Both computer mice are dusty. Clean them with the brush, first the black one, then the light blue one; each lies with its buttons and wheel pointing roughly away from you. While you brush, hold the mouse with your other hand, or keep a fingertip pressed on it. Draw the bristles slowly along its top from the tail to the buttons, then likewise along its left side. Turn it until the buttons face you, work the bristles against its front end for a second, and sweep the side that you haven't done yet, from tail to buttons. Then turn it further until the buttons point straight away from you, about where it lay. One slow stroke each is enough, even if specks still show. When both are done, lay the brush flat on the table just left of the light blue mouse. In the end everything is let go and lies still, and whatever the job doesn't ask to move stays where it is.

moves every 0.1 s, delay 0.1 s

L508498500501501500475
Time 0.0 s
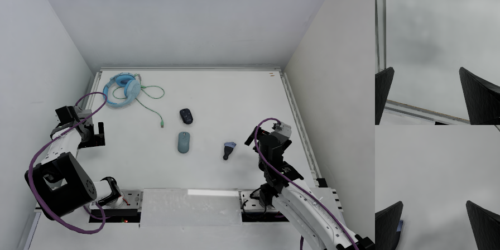C561 R584685340532540586591513461092 L393696335477590538596515522091

L516497499502502499475
L530493498504503499481
L540489498506504498500
L532490499505502498500
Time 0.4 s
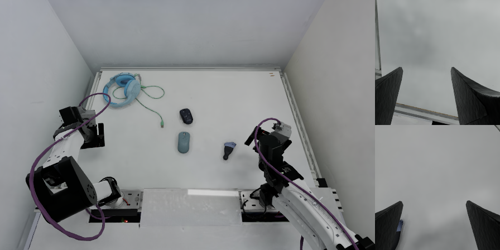C561 R584685340532540586591513461092 L396696335479590539597515519067

L532491497504501498500
L534493496503500498500
L542493494504501498500
L546491495505502497500
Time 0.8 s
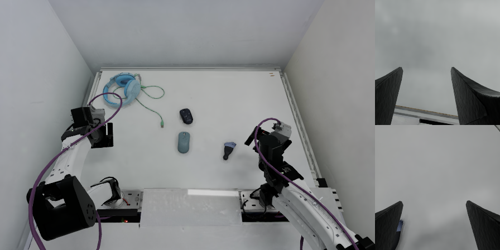C561 R584685340532540586591513461092 L409692336483587546599513512067

L543492494506500497500
L543494494505499497500
L528497494503497498500
L527497495503496498500
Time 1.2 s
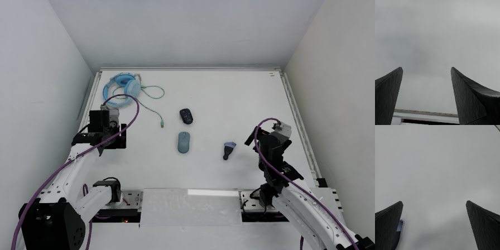C561 R584685340532540586591513461092 L425690335490584553599509504067

L529498496504496499500
L539498496505499499500
L528498497505498499500
L525497498506496499500
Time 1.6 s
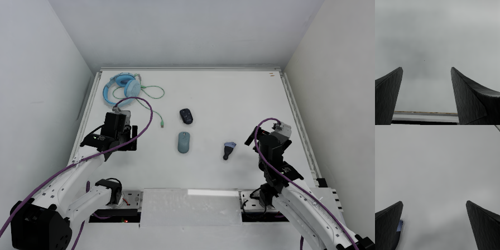C561 R584685340532540586591513461092 L437689334494583555600508498067

L526497500506495499500
L538497500508498498500
L528497502507497498500
L527495505508496498500
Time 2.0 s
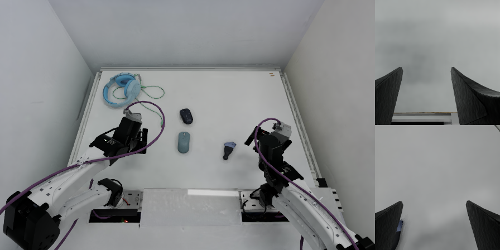C561 R584685340532540586591513461092 L447690332497582558600507494067

L530493508510496497500
L541492507511499497500
L533491509510498496500
L534487512511496495500
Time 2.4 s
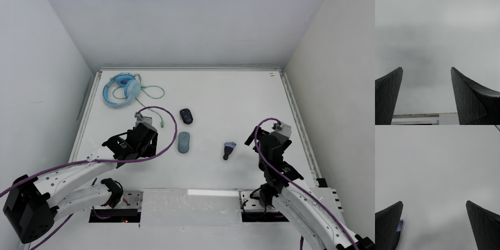C561 R584685340532540586591513461092 L456692329499581559599508490067

L538483515513496494500
L548482514514499493500
L541480515513499493500
L541479516513498492500
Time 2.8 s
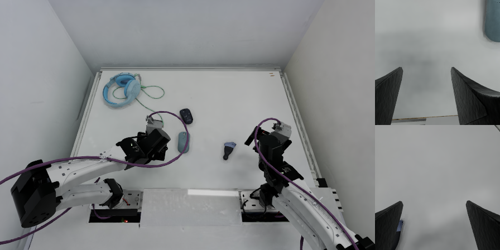C561 R584685340532540586591513461092 L464693329501579562599509487067

L544478516513498492500
L554479513513500492500
L543480513512499492500
L542480513512498491500
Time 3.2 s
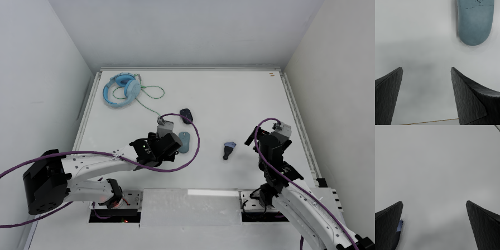C561 R584685340532540586591513461092 L477693329505575566598508483067

L544479513512499491500
L554480511513501492500
L545480511511500492500
L545480511511499491500
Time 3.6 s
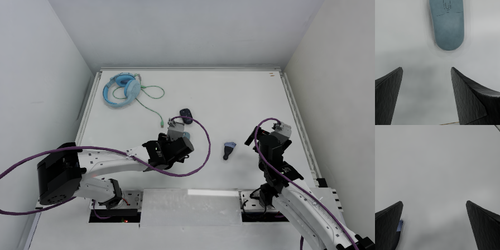C561 R584685340532540586591513461092 L488693329510571570597507479067

L546479511511499491500
L555479510512501491500
L545480509511500492500
L545480509511500491500
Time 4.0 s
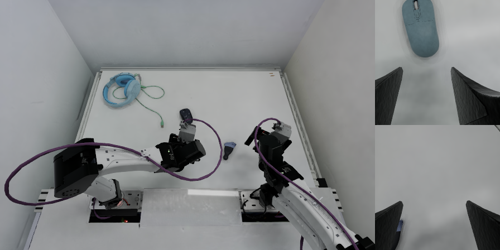C561 R584685340532540586591513461092 L499693329514567572597506475067

L546479509511500491500
L556479508512502491500
L546480507510501492500
L545481507510501492500
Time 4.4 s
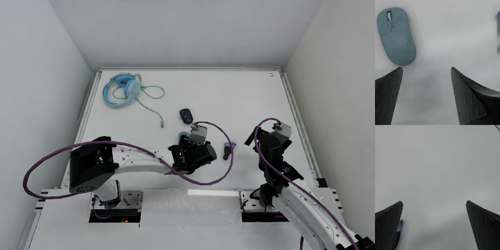C561 R584685340532540586591513461092 L509693330518564575596505473067

L546482508511502493500
L554484507512503493500
L545484506510502494500
L544485506510502493500
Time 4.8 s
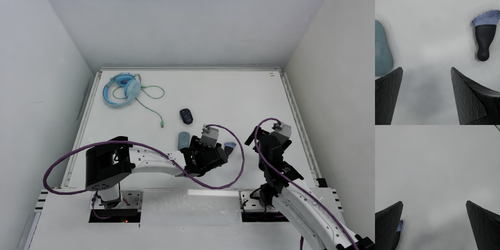C561 R584685340532540586591513461092 L522694329523559577595504468067

L546485507510502493500
L552487506511503492500
L554490504511504493500
L549490503510503493500
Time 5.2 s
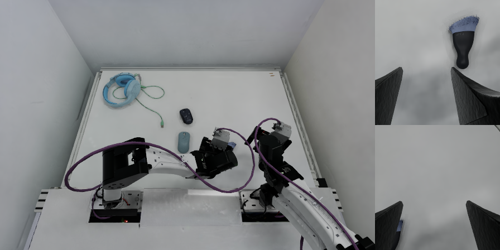C561 R584685340532540586591513461092 L533696330528555579593504464067

L544486505510502493500
L535488506509501493500
L526490505508500493500
L520493505507499494500
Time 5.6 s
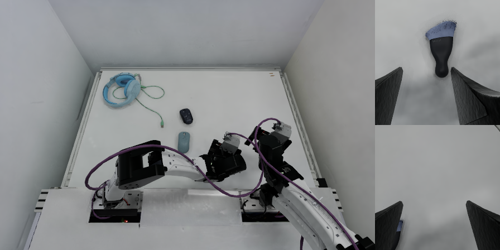C561 R584685340532540586591513461092 L542699329532552579592505460067

L517491504506498494500
L515491504505498494500
L514490504505498494500
L513490504505498494500
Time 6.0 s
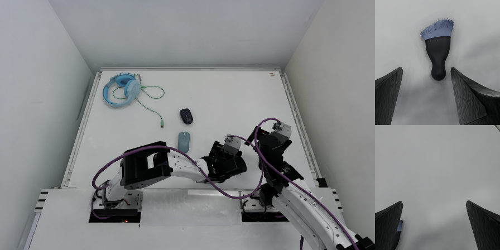C561 R584685340532540586591513461092 L544702330533550580591505459067

L512492504504498494500
L511494504504498495500
L510492503504498495500
L509491503504498495500
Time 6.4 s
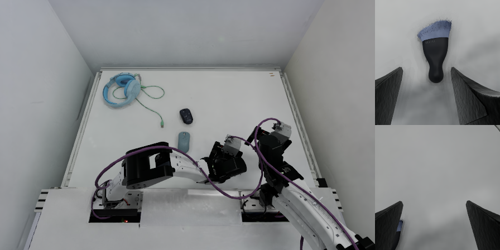C561 R584685340532540586591513461092 L545703330534549580591504459067

L508489503504498496500
L507488503504498496500
L506489503504498497500
L506489503504498497500
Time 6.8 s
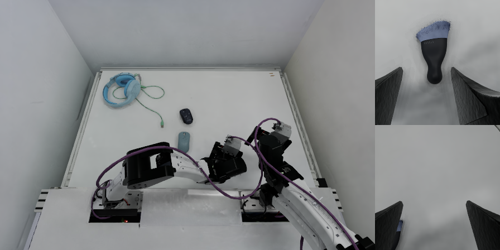C561 R584685340532540586591513461092 L546704330534548581591503459067

L506490502503498497500
L506492501502499497500
L506493501
L504495501
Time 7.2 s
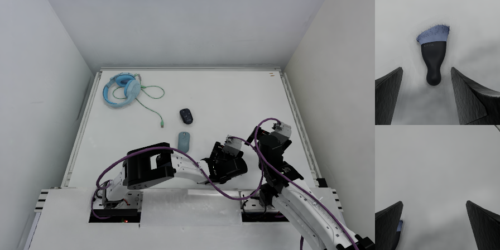C561 R584685340532540586591513461092 L546702330533546582592503461067

L503497501
hold
hold
hold
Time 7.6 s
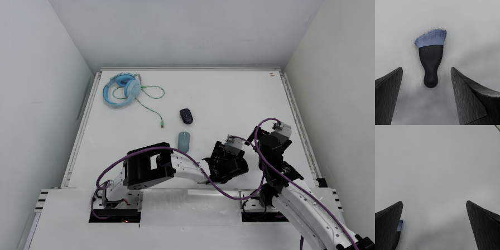C561 R584685340532540586591513461092 L547701331534545583592502461067

L499502500
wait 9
L501507498
L502511497
L502511497
L504509497500499499500
L505505497
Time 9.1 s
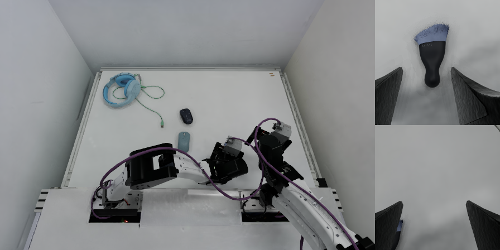C561 R584685340532540586591513461092 L547704331533546582592504461067

L507504497501499497500
L507504497501499496500
L507503497501499496500
L506501498501499496500
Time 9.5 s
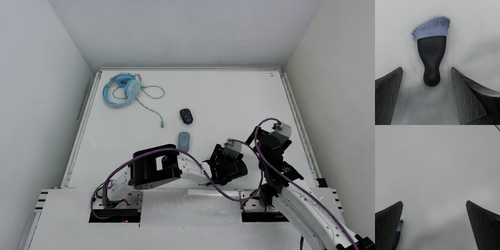C561 R584685340532540586591513461092 L547708330532547582592506461067

L505499499501499496500
L504499499501499496500
L503498499500499497500
L502498499
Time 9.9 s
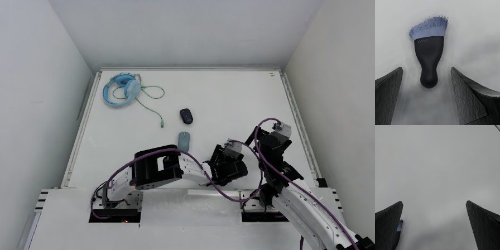C561 R584685340532540586591513461092 L548708330533546582592504461067

L502498499
L502498498
L502498498
L502498498
L501498499
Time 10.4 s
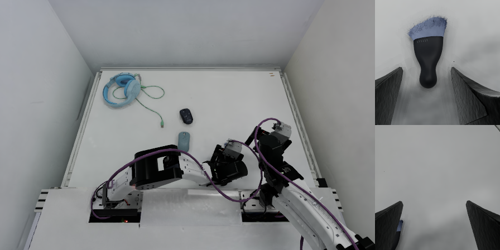C561 R584685340532540586591513461092 L548708330533546582592503461067

hold
hold
hold
L500498501
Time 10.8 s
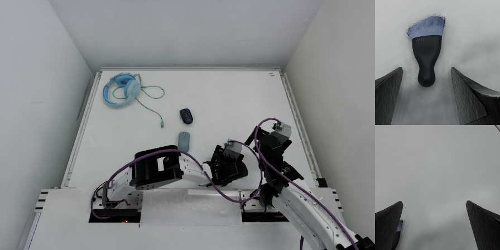C561 R584685340532540586591513461092 L548708329534546582592502461067

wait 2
L500499501501500500460
L501499501501500500460
L501499500501500500460
L501499500500500500471
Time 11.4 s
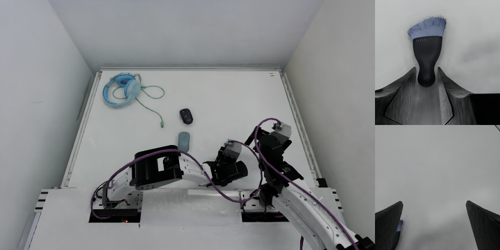C561 R584685340532540586591513461092 L548708330533545583592502462027

L501500500500500500475
L501500500500500500476
L500501500500500500476
L499495500
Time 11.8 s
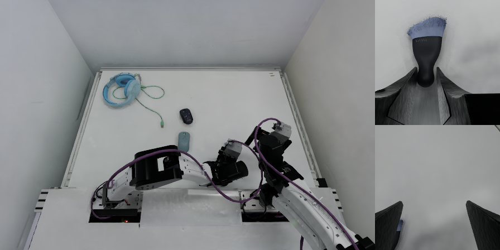C561 R584685340532540586591513461092 L548708330533545583592502462026

L499488500
L499477500
L499465500
L499449500
L500435500
L500445500
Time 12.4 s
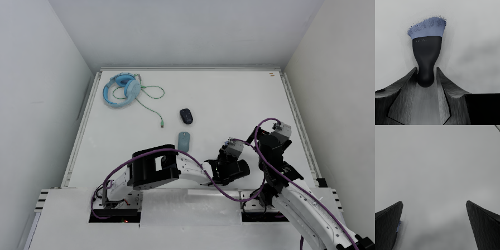C561 R584685340532540586591513461092 L548703330533546583592503462026

L498463499
L493485498
L491497498499500504490
L493496498
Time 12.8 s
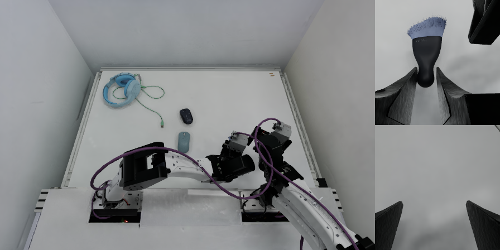C561 R584685340532540586591513461092 L550692330534544583592501462026

L494495499
L496494499
L498492500
L500492500
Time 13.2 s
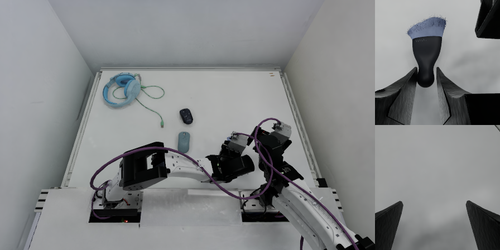C561 R584685340532540586591513461092 L548693330532546583592504462026

L500494500
hold
L500503500
L500503500
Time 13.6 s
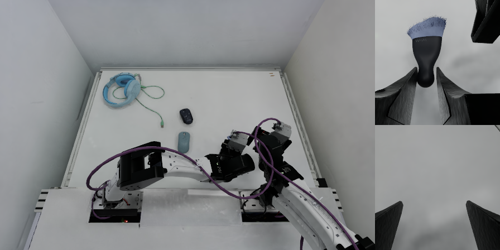C561 R584685340532540586591513461092 L548690330533545583592502462026

L500503500
L500503500
L500503500
L500503500
L500503500
L500503500
L500503500
L500503500
L500503500
L500503500
L500503500
L500503500
R495500503498499501460 L494502502500503502490
R490501506496498503460 L489502504500506503490
R480501512492495506460 L477501509499512505490
R471496519492494509460 L470495512498517506490
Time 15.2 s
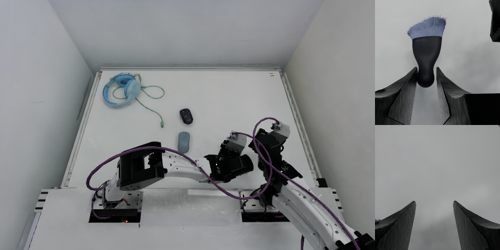C561 R583688340532544584591511460052 L547693329534546582592505460026

R461489527491492513460 L467485518498520505490
R455489529490491515465 L471479520499522503490
R459490525492492515485 L481482513499521502490
R458493523491491515495 L481489509499523504490
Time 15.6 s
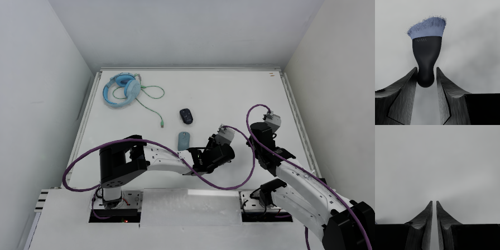C561 R575690346523558578593512464002 L534692335540552576585509448025

R456493522490491515500 L479492508499525505490
R460494520490491513500 L479494507499523505490
R457495521488491514500 L476492510499523505490
R456496520487490515500 L477490509499524505490
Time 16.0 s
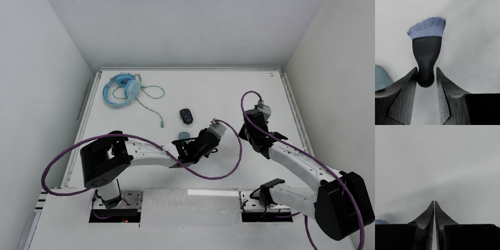C561 R565690353511569572593518469000 L525691338549557567575512435025

R459496518488491513500 L479493506499523505490
R458496519487491514500 L474495506499524506490
R457496518486491514500 L471497504498525507490
R461495517487492513500 L473500501498524507490
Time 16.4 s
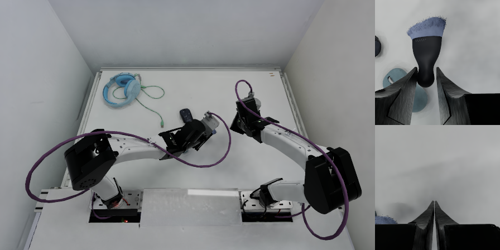C561 R554691359497578563593525473000 L518688343556559558563514424025

R459496518486491513500 L470500502497524508490
R459497516485491514500 L470500501497526508490
R463496514486491512500 L473502498497525507490
R461496516485491513500 L471499501497525507490
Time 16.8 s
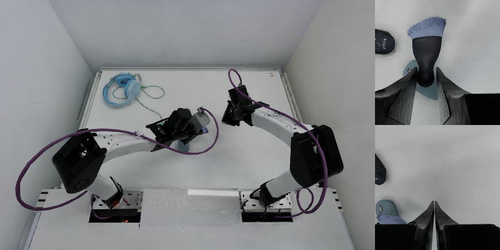C561 R542691366484585551592532477000 L507688347559565547550516415025

R459496514484491514500 L473496500497527506490
R463496513485492512500 L478493499498525505490
R461496513484491513500 L486493502499520502490
R461497511482490513500 L496496501499517500490
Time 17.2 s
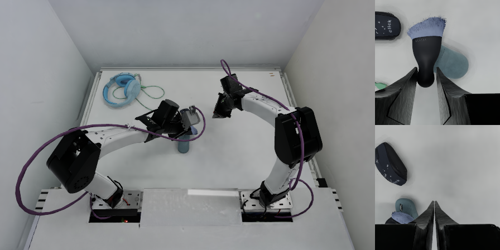C561 R532692373471588538590538479000 L496690350559573534535516407025

R464495510484491512500 L501498500499514498490
R462496510483491513500 L502501504497511498490
R462496506481490513500 L502505509495508498490
R465494506483491512500 L503504509495506498490
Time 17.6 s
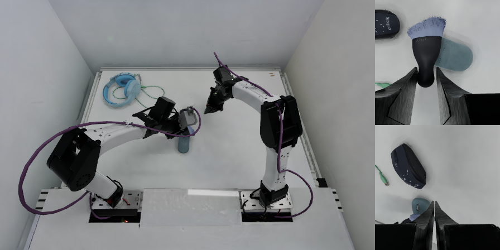C561 R522693379460589524587545480000 L494691350561574528526515405025

R464495506483490512500 L503504509494506498490
R466495500482490511500 L503503508494505498490
R466493500483490511500 L504502508495505498490
R474494494486491509500 L504501505496505497490
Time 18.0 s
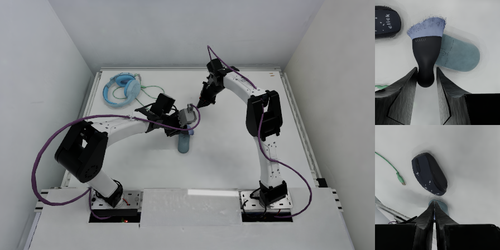C561 R512694387450586511583551479000 L493694354559577524525511404025

R481499486487492507500 L504499501497505497490
R486502483489493506500 L505496500498505496490
R487503488492494505500 L506495500498505496490
R488502490494494505500 L506494501498504496490
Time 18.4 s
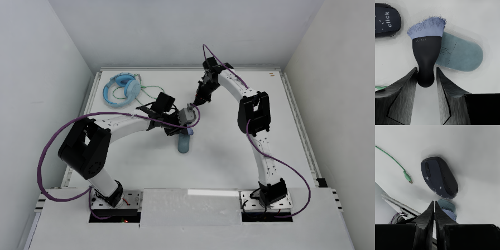C561 R507696388446584500582553477000 L493696354559578522525509404025

R490501491495495504500 L506494501498504496490
R491500491497495504500 L505495501499503496490
R492500491498496503500 L504497499499503497490
R492501492498496503500 L502500497
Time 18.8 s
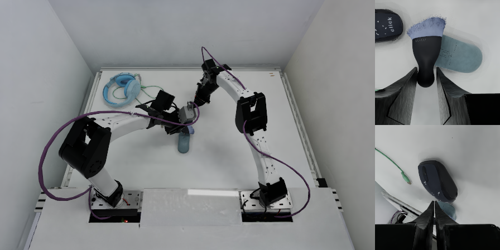C561 R506698388445583497581553477000 L494694355561576520523508403025

R492504492498496503500 L501500498
R493505492498497503500
R493504492498497503500
R493502492498497503500
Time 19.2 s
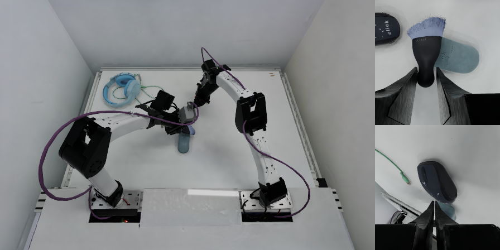C561 R506699388445583497582553477000 L495694354563576519521506402025

R492498493499497504500
R492497494499497504500
R492497493499497504500
R493496494499497503500
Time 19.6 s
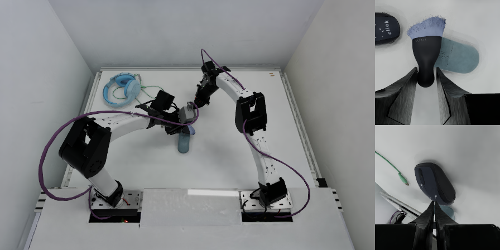C561 R506701387444583496581553476000 L495694354563576519521506402025

R495497496500497502500
R497497497
R500498499
R502498500
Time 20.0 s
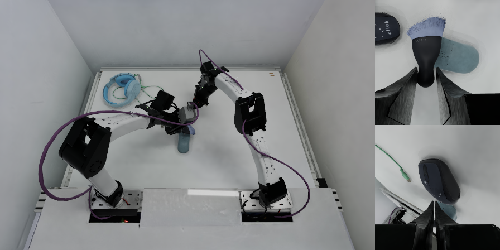C561 R504700386442582494581555479000 L495694354563576519521506402025

R502499501
R502499501
R502499501
R502499501
R501498501
R501498501
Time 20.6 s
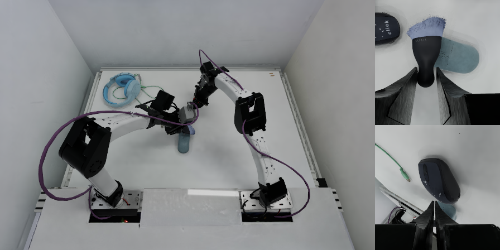C561 R504700385442582493581555479000 L495694354563576519521506402025

R501499502
R501499502
hold
hold
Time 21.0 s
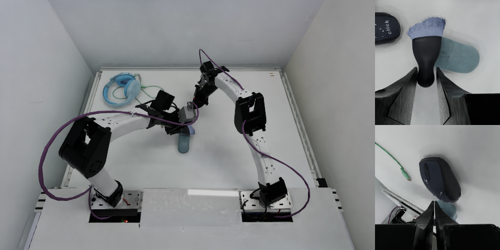C561 R504699386442582494581555479000 L494694354563576519521507402025

hold
R501502500
R501502500
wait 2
R498506501500499500500 L498502505
R495511502500498500500 L496504510500501500490
R495511503 L497504510
R495512502500497500500 L500502507
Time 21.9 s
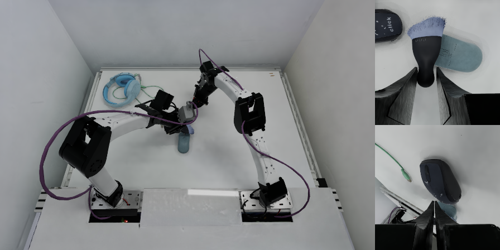C561 R504700387442581494581556479000 L493695356562576519523507403025

R494511500499496500500 L504498503
R494508500500496500500 L505496501500503499490
R495508499500496500500 L505496501500503499490
R497509495499497500500 L505496500
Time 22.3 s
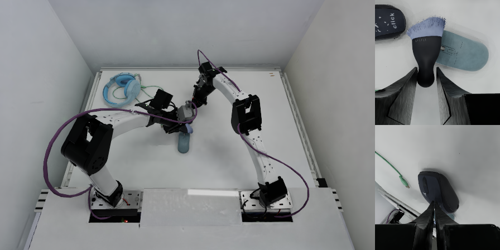C561 R503704389442582494581556481000 L492696357561577519523507403025

R498509495499497500500 L505498499
R498510496 L503499498
R498511496 L503500497
R498510496 L502500498
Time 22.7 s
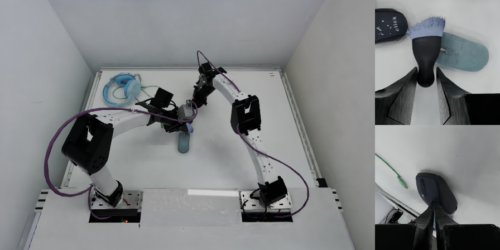C561 R503704388443582493581556482000 L493695357562577519521507402025

R498510496 L502499499
R498510496
R498510496
R498510496
